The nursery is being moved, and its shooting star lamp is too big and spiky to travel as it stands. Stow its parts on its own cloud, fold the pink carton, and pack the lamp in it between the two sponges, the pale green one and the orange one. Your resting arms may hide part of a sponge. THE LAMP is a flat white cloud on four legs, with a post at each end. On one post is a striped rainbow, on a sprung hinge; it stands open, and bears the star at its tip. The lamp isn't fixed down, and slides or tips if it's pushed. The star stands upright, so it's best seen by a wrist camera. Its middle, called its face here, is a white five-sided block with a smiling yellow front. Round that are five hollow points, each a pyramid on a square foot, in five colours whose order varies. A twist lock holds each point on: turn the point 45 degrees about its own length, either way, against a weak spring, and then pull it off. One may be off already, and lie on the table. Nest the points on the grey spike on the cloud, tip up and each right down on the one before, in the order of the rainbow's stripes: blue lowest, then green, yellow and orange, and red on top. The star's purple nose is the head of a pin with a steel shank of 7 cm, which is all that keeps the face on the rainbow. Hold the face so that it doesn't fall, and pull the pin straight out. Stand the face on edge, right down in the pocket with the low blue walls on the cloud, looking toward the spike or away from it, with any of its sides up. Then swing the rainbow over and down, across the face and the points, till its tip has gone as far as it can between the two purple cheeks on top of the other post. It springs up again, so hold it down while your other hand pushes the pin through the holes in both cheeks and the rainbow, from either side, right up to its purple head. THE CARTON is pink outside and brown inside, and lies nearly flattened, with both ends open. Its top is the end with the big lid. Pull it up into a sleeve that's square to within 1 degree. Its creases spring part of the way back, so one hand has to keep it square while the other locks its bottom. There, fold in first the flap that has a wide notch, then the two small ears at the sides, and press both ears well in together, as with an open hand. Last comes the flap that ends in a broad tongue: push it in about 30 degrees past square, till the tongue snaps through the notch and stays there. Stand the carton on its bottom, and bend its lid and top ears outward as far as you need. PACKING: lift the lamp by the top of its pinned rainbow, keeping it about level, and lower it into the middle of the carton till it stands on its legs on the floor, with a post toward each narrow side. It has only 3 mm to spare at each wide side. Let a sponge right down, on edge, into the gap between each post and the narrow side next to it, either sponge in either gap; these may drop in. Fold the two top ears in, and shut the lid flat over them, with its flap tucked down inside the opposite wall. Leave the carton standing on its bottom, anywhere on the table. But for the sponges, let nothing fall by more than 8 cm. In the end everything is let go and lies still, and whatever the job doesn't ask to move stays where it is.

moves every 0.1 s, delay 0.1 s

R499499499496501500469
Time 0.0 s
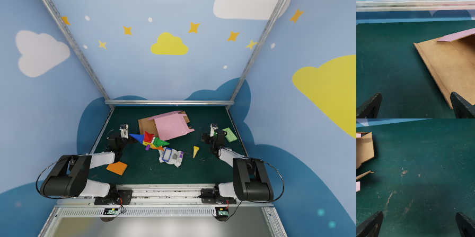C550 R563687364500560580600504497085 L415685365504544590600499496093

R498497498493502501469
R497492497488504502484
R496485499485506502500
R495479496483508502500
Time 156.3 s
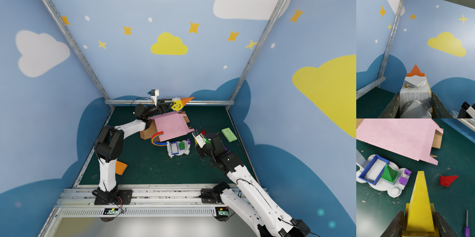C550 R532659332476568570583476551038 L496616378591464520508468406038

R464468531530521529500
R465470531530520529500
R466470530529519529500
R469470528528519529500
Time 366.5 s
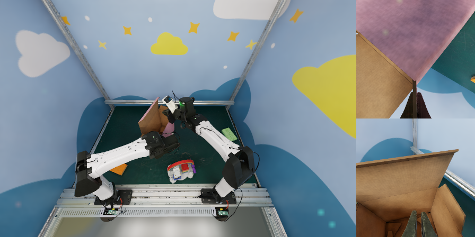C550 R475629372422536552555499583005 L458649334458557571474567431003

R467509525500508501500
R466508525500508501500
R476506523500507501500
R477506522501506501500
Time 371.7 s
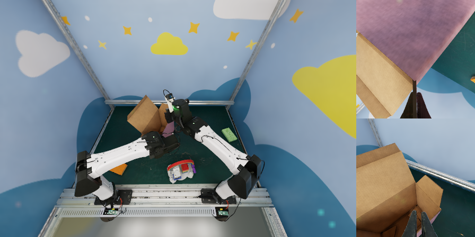C550 R486622368453540579586499552005 L458649334458557571474567431003

R507512500498503496500
R507511500499503496500
R507511500499503496500
R506510500499503497500
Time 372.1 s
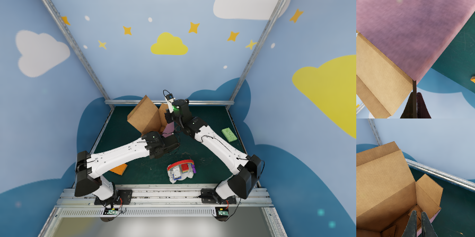C550 R487623368453541578586499552005 L458649334458557571474567431003

R505507500499503497500
R505506500500503497500
R505506500500503497500
R505505500500502498500
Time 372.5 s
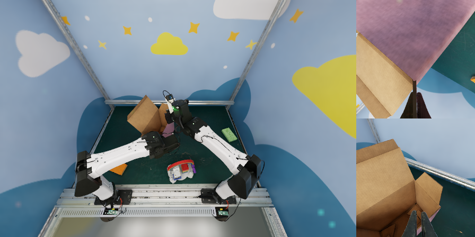C550 R487624368454541579586499551005 L458649334458557571474567431003

R505505500500502498500
R505506500500502498500
R505506501500502498500
R505506501500502498500
R504505501500502498500
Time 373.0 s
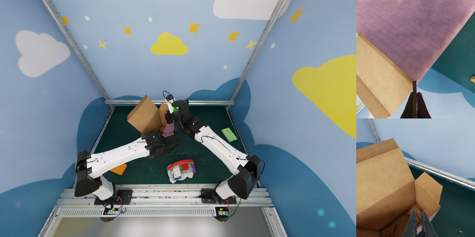C550 R487624368454541579586498551005 L458649334458557571474567431003

R504505501500502498500
R504505501500502498500
R505505501500502498500
R504505501500502498500
R504504501
R504503501
R504503501
R516509503498503497540 L500500500500500500540
R527514505495503496540 L500500500500500500540
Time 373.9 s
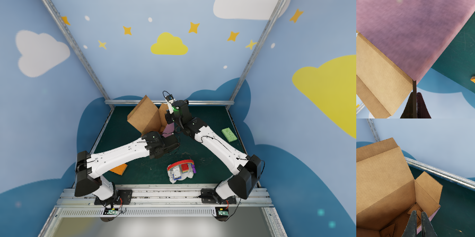C550 R487624368454542579586498551024 L458649334458557570473566430016

R537520505492503495540 L500498501501500500527
R543522506491503495540 L501494503
R543526504489501495538 L501494503
R526521500491499496518 L501494503
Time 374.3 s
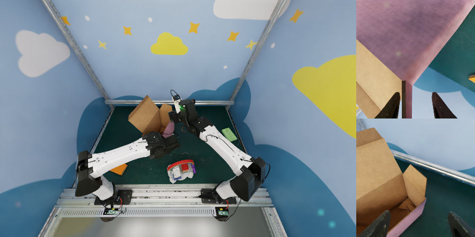C550 R501629371461549578589498546087 L458650334457558569473565429043

R525522499491498496500 L504491499502502497500
R528523499490498496500 L506488495501504495500
R535527500489498496500 L508485492500506493500
R528521500491499497500 L507484494501505493500
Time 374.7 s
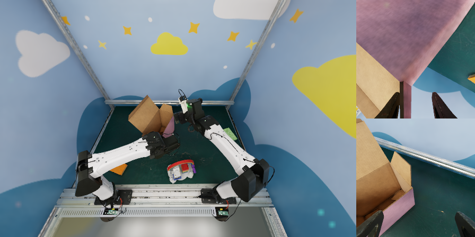C550 R511634373464556575589498545091 L458651333458560568472563428043

R527522498491499497500 L509478490502507490500
R527522498490498497500 L512475486501508488500
R534526499489498496500 L516472483500510485500
R528521499491499497500 L513476488501508487500
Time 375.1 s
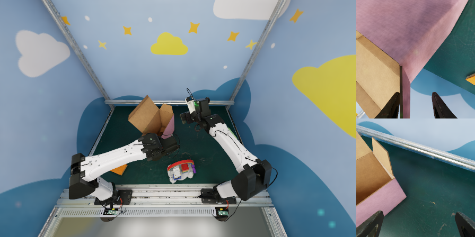C550 R523638374468562571591498542091 L461647328468565569471563428043

R526523499490498497500 L514475489501507486507
R526527499489498496500 L517475488500507485507
R532530500487498496500 L521472486499508482500
R526527502489499497500 L516474489500506485500
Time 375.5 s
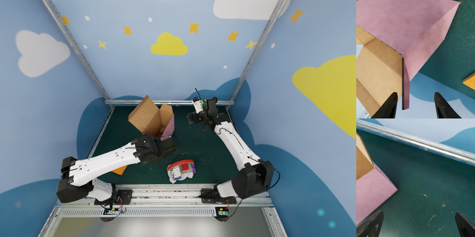C550 R532641374471567568591498541091 L464645324477570568472562427050

R525528502488498497500 L516474490500504484500
R526526503488498497500 L519475489499503482500
R532526505487498497500 L523474487497503480500
R525521504490499498500 L517477490499501483500
